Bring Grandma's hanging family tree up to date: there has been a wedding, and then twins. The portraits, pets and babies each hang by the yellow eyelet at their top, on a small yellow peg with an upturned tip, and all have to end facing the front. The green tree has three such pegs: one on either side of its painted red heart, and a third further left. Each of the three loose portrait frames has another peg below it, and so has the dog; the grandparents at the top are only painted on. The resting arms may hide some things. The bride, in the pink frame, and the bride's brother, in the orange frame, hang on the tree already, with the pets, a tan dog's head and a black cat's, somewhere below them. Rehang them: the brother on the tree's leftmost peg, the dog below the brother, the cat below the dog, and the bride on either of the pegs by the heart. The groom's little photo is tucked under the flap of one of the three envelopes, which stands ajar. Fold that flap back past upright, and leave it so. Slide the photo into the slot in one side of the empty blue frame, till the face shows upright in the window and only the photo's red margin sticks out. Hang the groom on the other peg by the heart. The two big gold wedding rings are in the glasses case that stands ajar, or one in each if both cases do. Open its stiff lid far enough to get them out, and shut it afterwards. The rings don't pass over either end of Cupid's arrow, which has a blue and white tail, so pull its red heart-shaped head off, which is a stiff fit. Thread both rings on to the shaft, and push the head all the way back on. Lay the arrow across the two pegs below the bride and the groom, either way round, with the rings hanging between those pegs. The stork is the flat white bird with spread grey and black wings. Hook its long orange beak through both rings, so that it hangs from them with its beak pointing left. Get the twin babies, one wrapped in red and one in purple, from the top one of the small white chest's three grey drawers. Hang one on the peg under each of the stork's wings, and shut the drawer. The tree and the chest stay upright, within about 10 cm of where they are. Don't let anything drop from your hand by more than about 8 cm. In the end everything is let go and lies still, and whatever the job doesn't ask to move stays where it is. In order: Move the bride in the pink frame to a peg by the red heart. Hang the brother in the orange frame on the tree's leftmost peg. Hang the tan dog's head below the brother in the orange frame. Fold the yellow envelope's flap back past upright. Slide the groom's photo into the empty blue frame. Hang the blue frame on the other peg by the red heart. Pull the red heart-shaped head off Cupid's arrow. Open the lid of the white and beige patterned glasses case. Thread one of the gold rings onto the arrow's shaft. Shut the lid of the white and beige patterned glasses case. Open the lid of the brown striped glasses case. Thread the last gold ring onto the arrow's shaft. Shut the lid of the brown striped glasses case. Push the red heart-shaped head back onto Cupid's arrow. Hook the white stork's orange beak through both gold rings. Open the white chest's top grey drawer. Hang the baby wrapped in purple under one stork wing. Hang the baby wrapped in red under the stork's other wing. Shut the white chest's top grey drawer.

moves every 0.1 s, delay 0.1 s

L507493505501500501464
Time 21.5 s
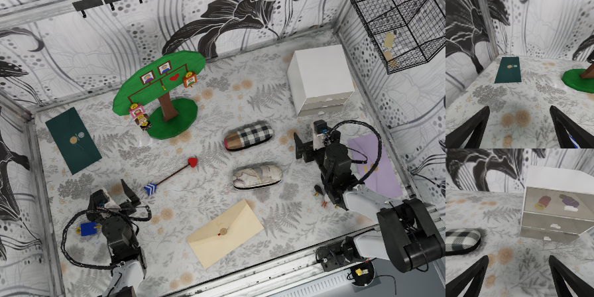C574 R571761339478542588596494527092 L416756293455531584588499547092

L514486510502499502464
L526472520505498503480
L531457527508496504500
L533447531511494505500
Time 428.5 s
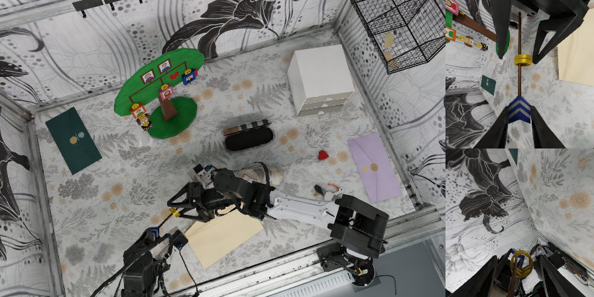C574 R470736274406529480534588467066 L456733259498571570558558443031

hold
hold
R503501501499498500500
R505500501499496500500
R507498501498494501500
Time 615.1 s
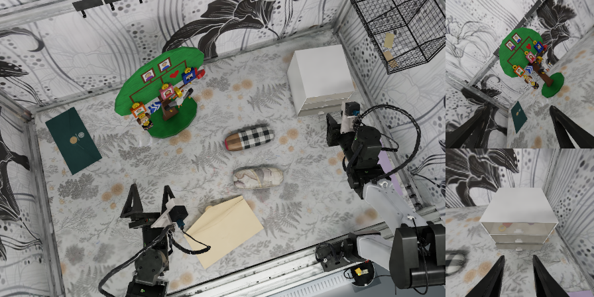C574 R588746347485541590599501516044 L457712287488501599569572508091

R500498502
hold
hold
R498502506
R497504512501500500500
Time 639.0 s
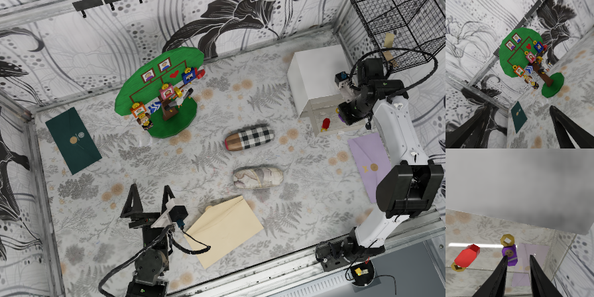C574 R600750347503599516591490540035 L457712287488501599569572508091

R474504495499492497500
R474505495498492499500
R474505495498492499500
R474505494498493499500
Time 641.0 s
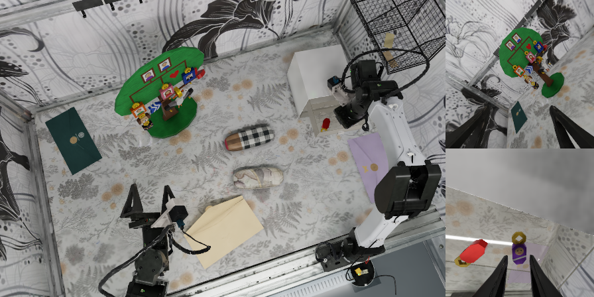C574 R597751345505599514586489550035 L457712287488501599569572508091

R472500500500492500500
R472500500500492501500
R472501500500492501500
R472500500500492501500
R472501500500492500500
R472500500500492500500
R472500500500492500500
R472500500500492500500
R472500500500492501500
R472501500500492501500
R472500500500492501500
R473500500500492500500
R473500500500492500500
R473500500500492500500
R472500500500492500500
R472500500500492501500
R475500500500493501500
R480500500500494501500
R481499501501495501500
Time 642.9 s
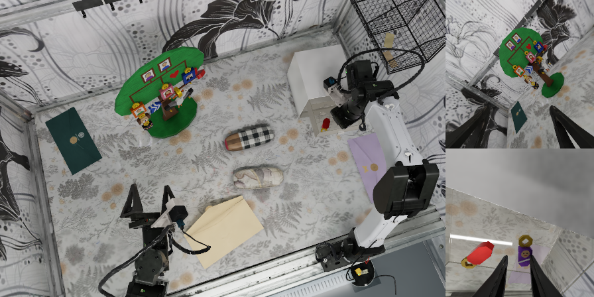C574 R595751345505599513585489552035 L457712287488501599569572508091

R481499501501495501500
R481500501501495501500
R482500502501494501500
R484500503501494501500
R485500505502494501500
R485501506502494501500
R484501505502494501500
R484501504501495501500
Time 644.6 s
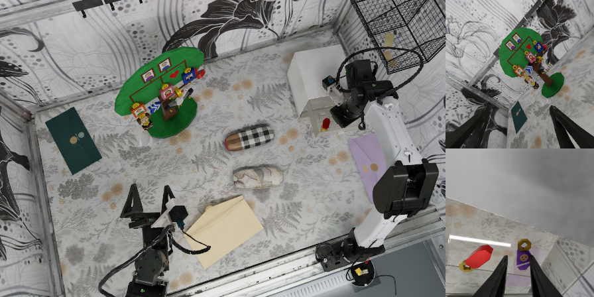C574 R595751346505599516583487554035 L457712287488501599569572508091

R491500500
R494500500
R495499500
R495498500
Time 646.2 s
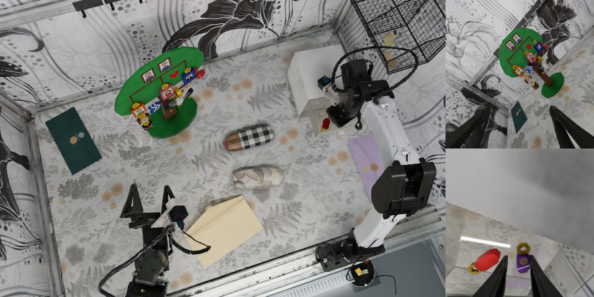C574 R592751347503599516582488556035 L457712287488501599569572508091

R510499501
R506500500
R501500500
R498500499
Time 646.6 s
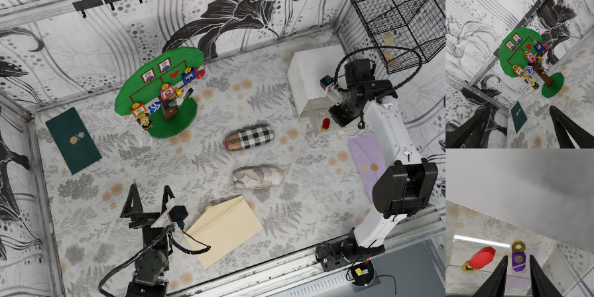C574 R594751347503599516582488556035 L457712287488501599569572508091

R495500499
R494500499
R493500499
R495500499
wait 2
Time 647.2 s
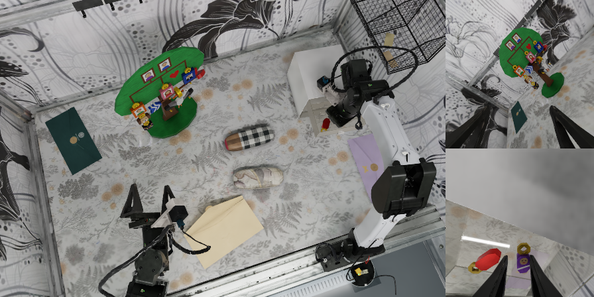C574 R592751347503599516581488558035 L457712287488501599569572508091

hold
hold
hold
hold
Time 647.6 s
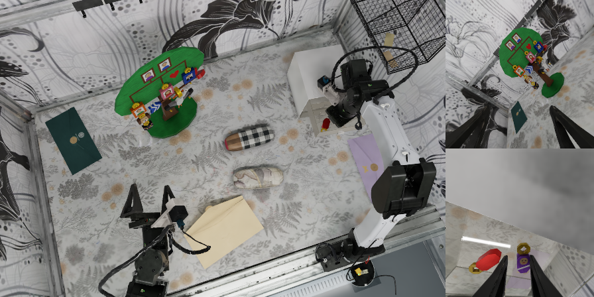C574 R592751347503599516582489556035 L457712287488501599569572508091

R503501498
R505502497498500499500
R507503495
R508504493497500499500
R506503494497499499500
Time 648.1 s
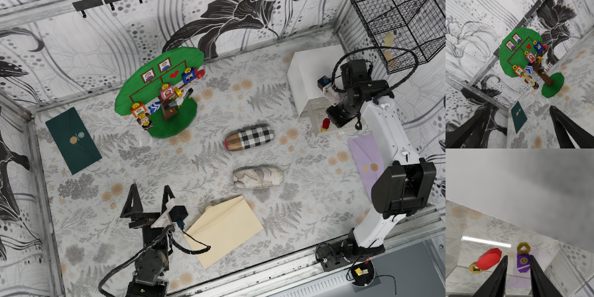C574 R592751347503599515582489556035 L457712287488501599569572508091

R505503494
R505503495
R505503497
R505503497
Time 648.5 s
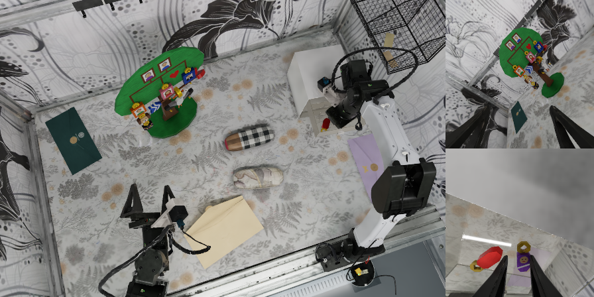C574 R592751346503599514582489556035 L457712287488501599569572508091

R505503498
R505503498
R505503498
R505503498
R505503498
R504503498
R503503498
R502503498
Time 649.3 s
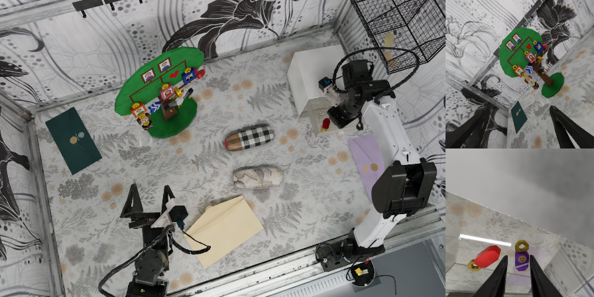C574 R593751346503599514582489556035 L457712287488501599569572508091

R501502498
R501502497
R501502498
R501502498
R501502498
R501502498
R501502498
R501502498
R501502498
R501502498
R500502498
hold
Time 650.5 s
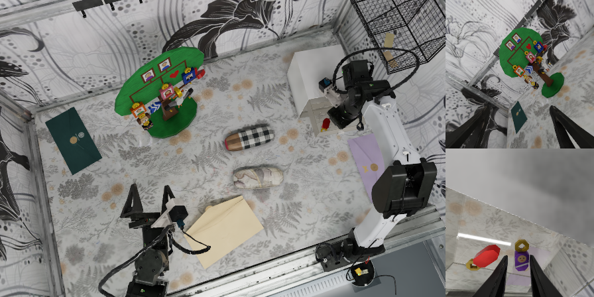C574 R593752345504599513582490557035 L457712287488501599569572508091

hold
hold
hold
R500500500500500500466
R500499500500500500466
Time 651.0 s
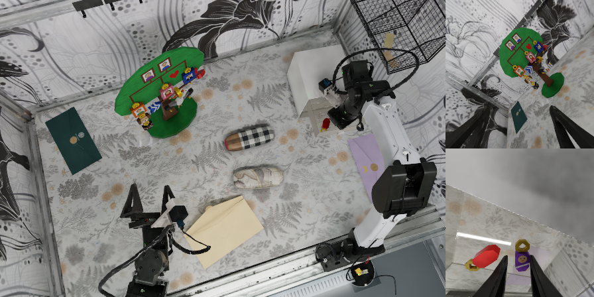C574 R593752345504599513582490557035 L457712287488501599569572508091

R500499501500500500482
R500499501500500500482
R499500501500500500482
R499499501
R500499501
R500499501
R500500501
R497490500
R495480499
R490469497501500498490
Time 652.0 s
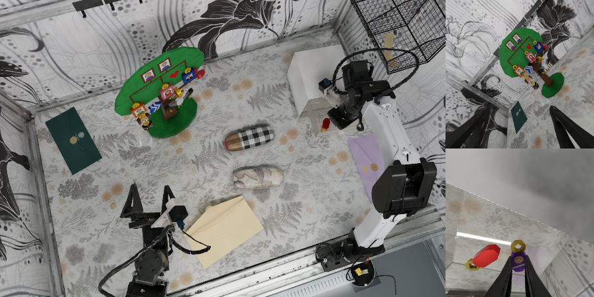C574 R593752345504599512582490557020 L457712287488501599569572508091

R485460497503500497490
R480458494503501495490
R478457491503501495490
R471465490506502499490
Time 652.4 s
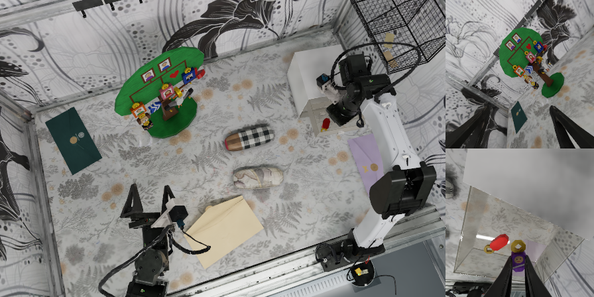C574 R589742344507599514580486558019 L457712287488501599569572508091

R464474490509503504490
R466482491510504506490
R462481493514504509490
R458479499518504512490
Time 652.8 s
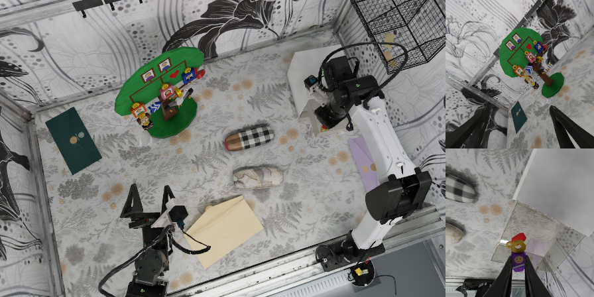C574 R581738341507598516579485559019 L457712287488501599569572508091

R453479502520503514490
R448480505521503515490
R446481507521503517490
R448481508521503517490
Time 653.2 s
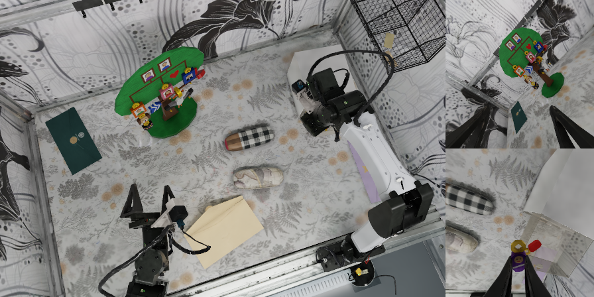C574 R567737338500596529581483557019 L457712287488501599569572508091

R448481509522503518490
R447481510523504519490
R449480511522504518490
R449479513523504519490
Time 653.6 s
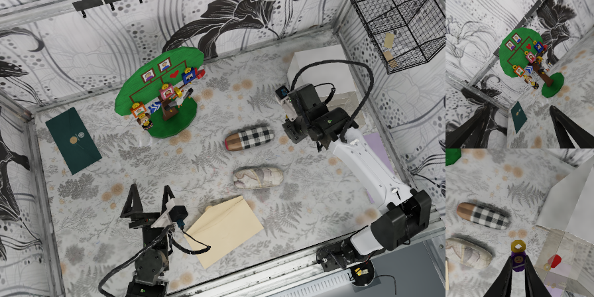C574 R553739337489591541582485555019 L457712287488501599569572508091

R448478515524504519490
R452478514523504519490
R450477514524504520490
R449476514525504521490
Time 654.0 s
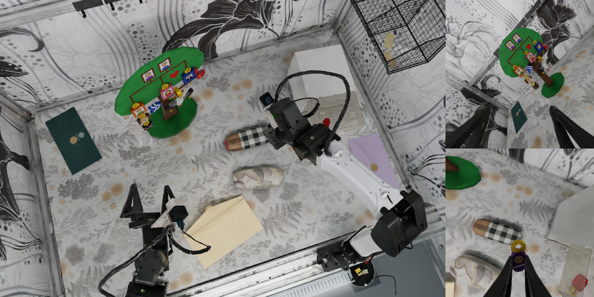C574 R540742337480583553583485554019 L457712287488501599569572508091

R451475514524504521490
R449475514524503521490
R447476515525504522490
R451482514523504521490
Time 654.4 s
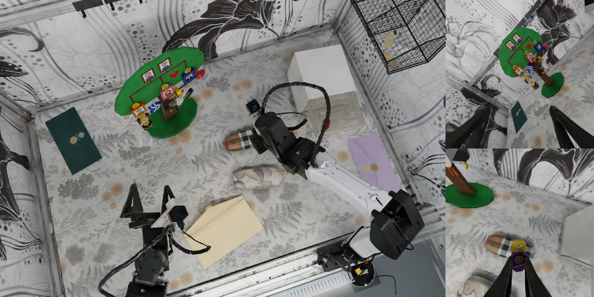C574 R528743337472572564584486552019 L457712287488501599569572508091

R450487511522503520490
R450486511522503521490
R452481510521503522490
R451481508522503523490
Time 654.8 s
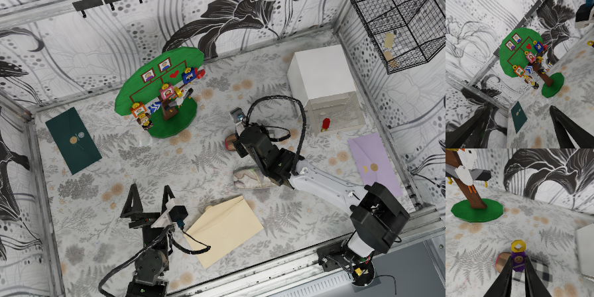C574 R514748338464556575585487550019 L457712287488501599569572508091

R451480507522503524490
R454480505521503523490
R454480502521502523490
R453478501522502523490
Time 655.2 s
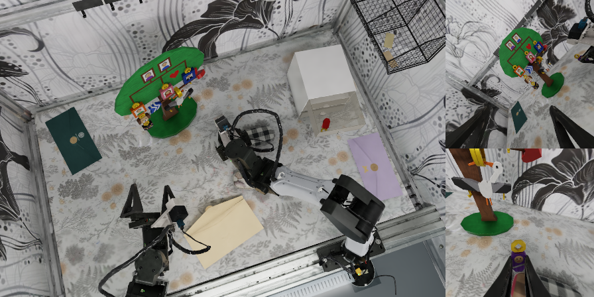C574 R500752339459540582586489549019 L457712287488501599569572508091

R456475501522502523490
R453472499522502524490
R452467498523502525490
R457464497522502524490
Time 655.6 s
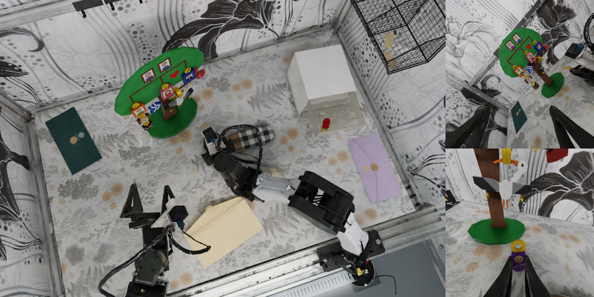C574 R490758338455526586587491548019 L457712287488501599569572508091

R461466500519501522490
R468468503516501519490
R472468505514501518490
R477470507511501515490
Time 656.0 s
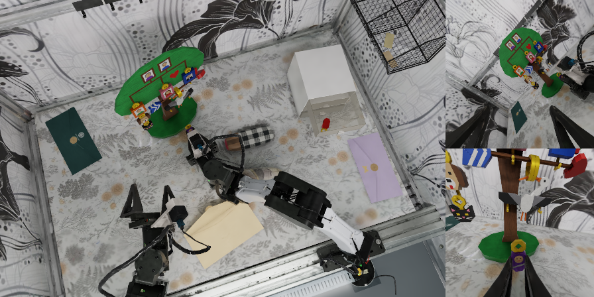C574 R476758339453505588588495547019 L457712287488501599569572508091

R482473506508500512490
R484476506506500510490
R488478505505500509490
R489481505504500508490
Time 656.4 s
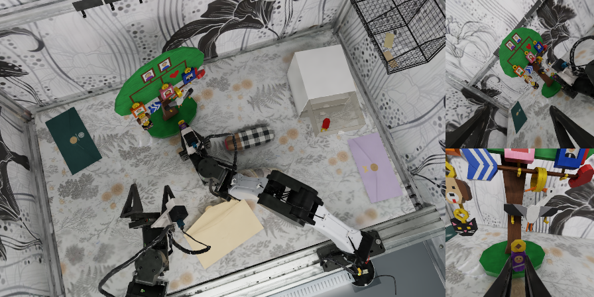C574 R471755342453498588588497547019 L457712287488501599569572508091

R490485504503499506490
R489486504503499506490
R489487506502499505490
R491488506502499505490
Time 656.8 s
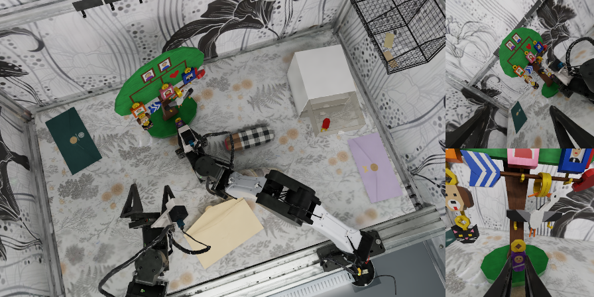C574 R468753343453496588588499547019 L457712287488501599569572508091

R494489504502500504490
R496489503502500505490
R496489502502499505490
R496488502502499505490
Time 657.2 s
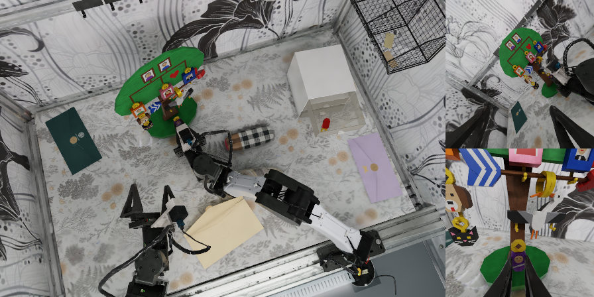C574 R467754344454496589589498546019 L457712287488501599569572508091

R496488502502499505490
R496488502502499505490
R496487501503499506490
R496486501503499506490
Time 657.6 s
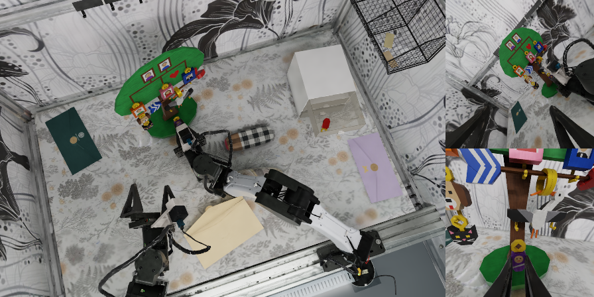C574 R468754344454497589589498546019 L457712287488501599569572508091

R496486501503499506490
R496486501503499506490
R496486501503499506490
R496486501503499506490
R497487501503499506490
R498489501502500505490
R499493500501500503490
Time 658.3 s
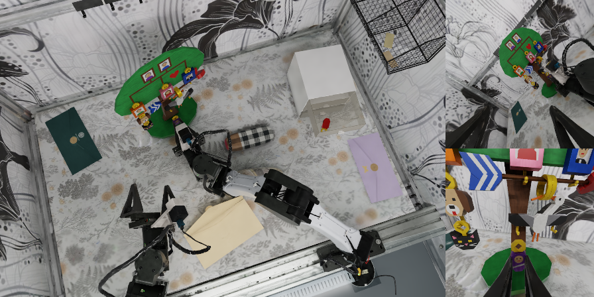C574 R467753344453495588588499547019 L457712287488501599569572508091

R500496500
R500497500
R500497500
R500497500
R500497500
R500497500
R500497500
R500497500
R500497500
R500498500
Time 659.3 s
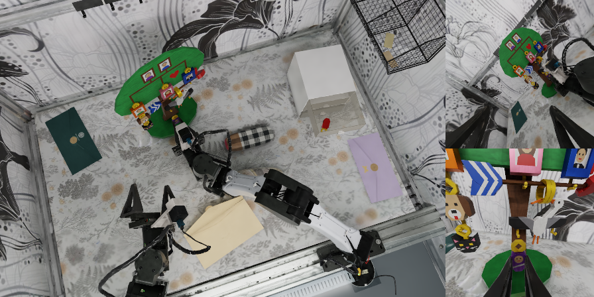C574 R466751344453493588588500547019 L457712287488501599569572508091

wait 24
R500499503
R500499506
R500500508
R500502507
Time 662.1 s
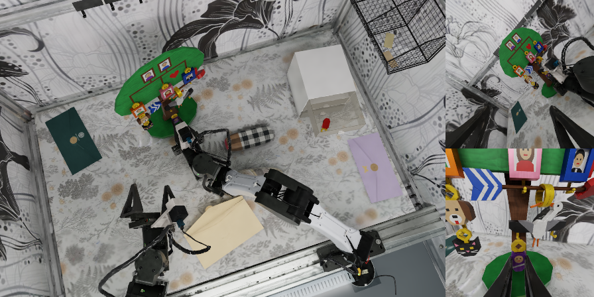C574 R466750344454492588588501547019 L457712287488501599569572508091

R500506504
R499509501
R498510500499499497490
R498510500499499497490
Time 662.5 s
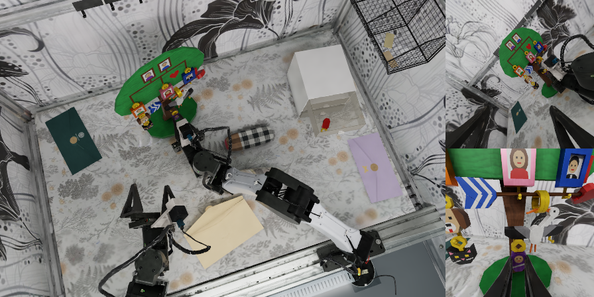C574 R467748346455491589589503546019 L457712287488501599569572508091

R498510500499499497490
R498510500499499497490
R498509500499499497490
R499509500
R499506500
R499504500
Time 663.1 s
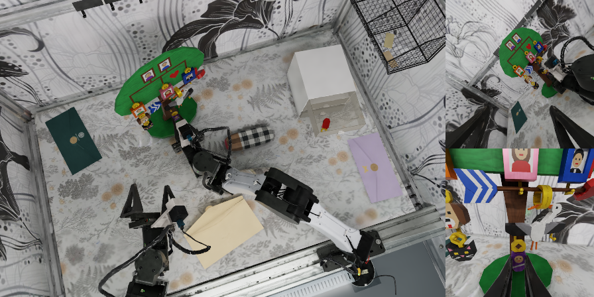C574 R466750346454491588589502546019 L457712287488501599569572508091

R500504500
R500504500
R500504500
R500504500
R500504500
R500504500
R500503500
R500503500
R500502500
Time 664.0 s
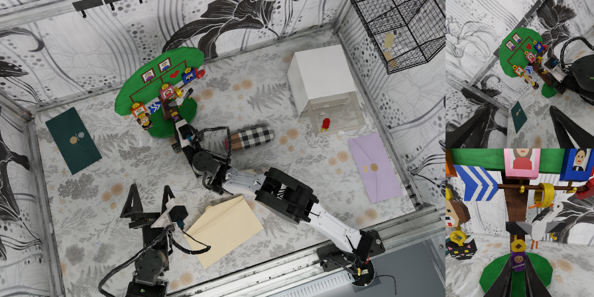C574 R466750346454492588588501547019 L457712287488501599569572508091

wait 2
R499502501500498499490
R499502503500497499490
R498502504500496499490
R498503504500496499490
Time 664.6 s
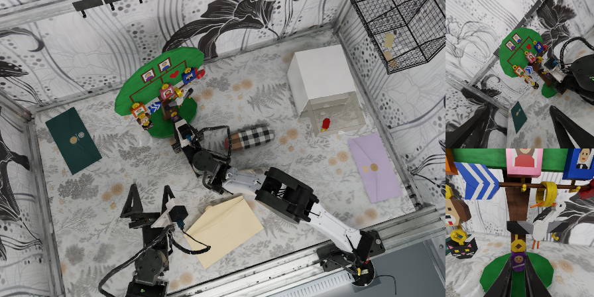C574 R466750346452493588588501548019 L457712287488501599569572508091

R498502502500497499490
R498502500
R498501499
hold
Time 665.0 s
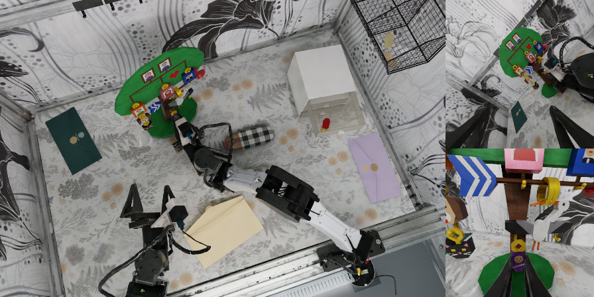C574 R466751347450493586586500550019 L457712287488501599569572508091

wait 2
R499499500500499500490
R499499501501498500490
R499499501501497500490
R499499502501497500490
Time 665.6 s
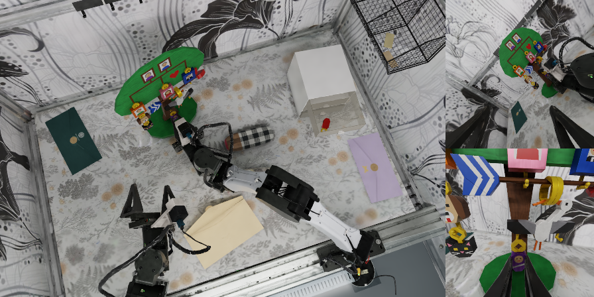C574 R465751347448493585585500552019 L457712287488501599569572508091

R499498503501497500490
R499498502501497500490
R499498502501497500490
R498498501501497500490
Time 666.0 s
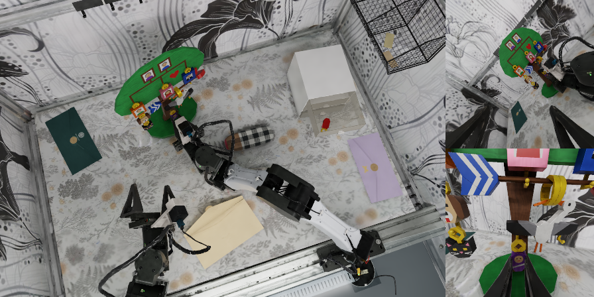C574 R465751348446493584584500554019 L457712287488501599569572508091

R498498501501496500490
R498497502501496500490
R499498501
R500498501
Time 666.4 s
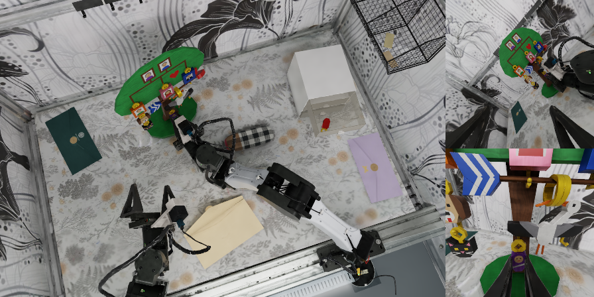C574 R464751348443493582582499557019 L457712287488501599569572508091

R500498500
R500498500
hold
R501498500
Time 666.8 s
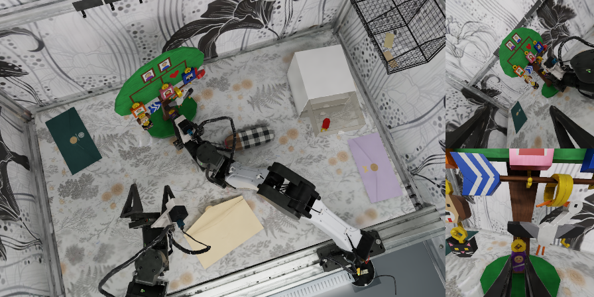C574 R464751349442493581581499558019 L457712287488501599569572508091

R501498500
R501498500
R501498500
R501498500
hold
R501498500
R501498500
hold
R501498501
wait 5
R500499501501499500490
hold
R499499501501497500490
R498499501501496500490
R497499500501495500490
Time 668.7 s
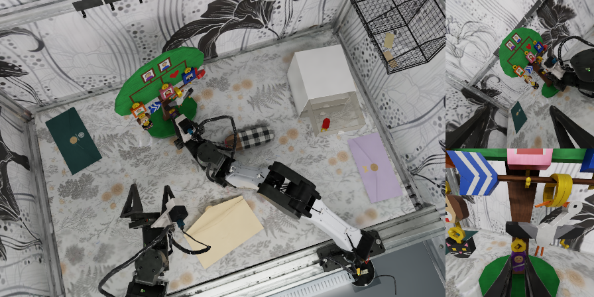C574 R464751349441493581581498559019 L457712287488501599569572508091

R497499500501495499490
R497499500501495499490
R496499499501495499490
R497499499501496500490
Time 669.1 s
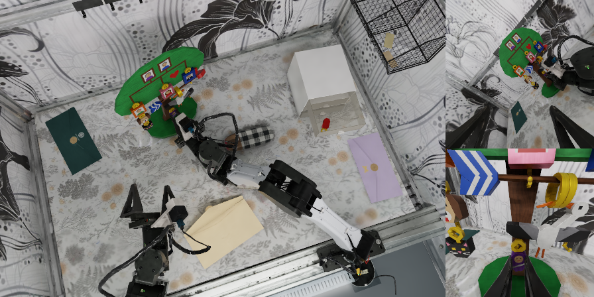C574 R464751350438493578579498562019 L457712287488501599569572508091

R497499498
R498499498
R498499498
R498499499
